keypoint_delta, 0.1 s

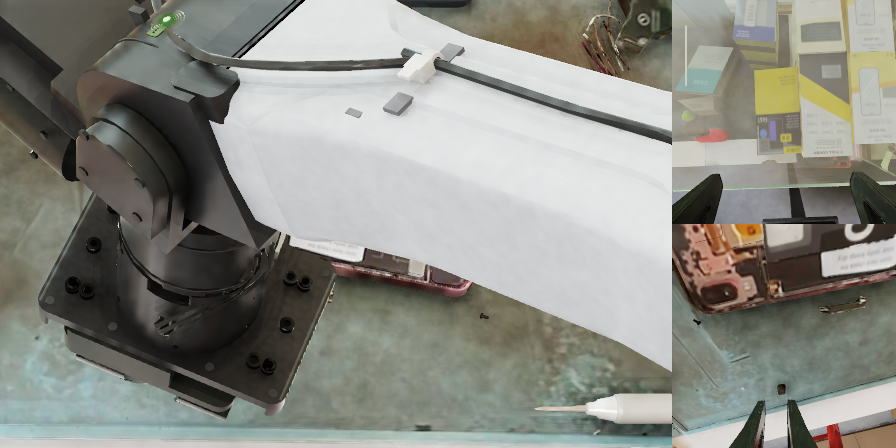R 17 672 262, -2 100 0, 93 1 -36, 18. L -369 396 247, -2 88 47, 100 -1 5, 92. Camera 700, 12 89 45, 99 -13 0

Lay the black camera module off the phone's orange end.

R499521501516501491507497494 L500500500500500500500500500
